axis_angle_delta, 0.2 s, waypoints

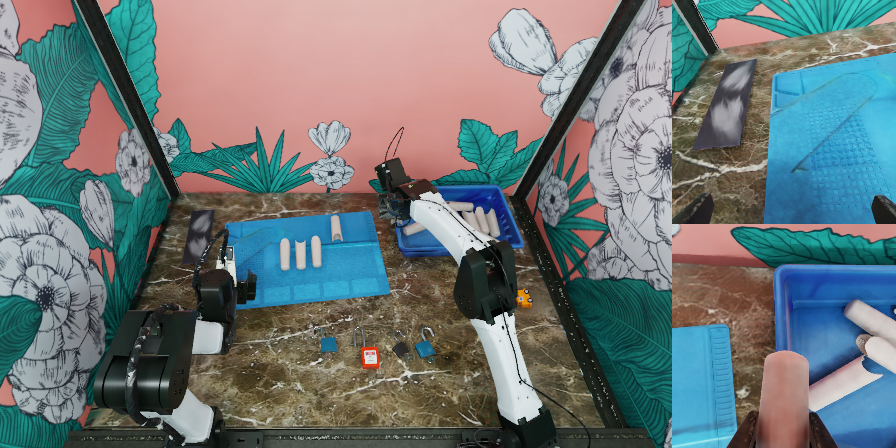R 574 -117 116, 59 -12 -80, -5 -99 11, 28. L 384 329 80, 89 17 -43, 9 -98 -19, 96. Camera -119 64 891, 64 -1 -77, -1 -100 1

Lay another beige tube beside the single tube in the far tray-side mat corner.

right position: 1.2 4.5 1.3; rotation: 0.75 -0.58 0.31 9.5; gripper: 0.9
left position: 0.0 0.0 0.0
